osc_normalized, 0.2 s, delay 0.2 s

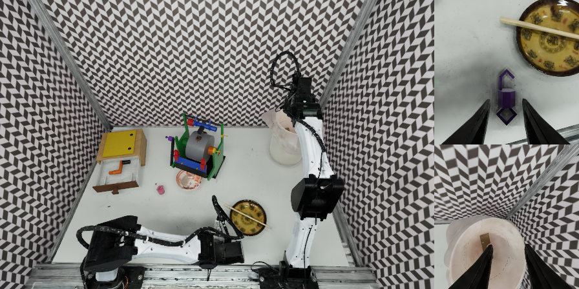R 556 -392 337, 75 -43 -50, -21 -88 43, 50. L 123 -62 32, 50 -13 -86, -24 -97 0, 52. Camera -103 -68 887, 63 2 -78, 1 -100 -1

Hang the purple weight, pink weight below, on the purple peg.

[0.000, 0.000, 0.000, 0.000, 0.000, 0.000, -0.08, 0.007, -0.003, -0.024, 0.000, 0.000, 0.000, -0.08]
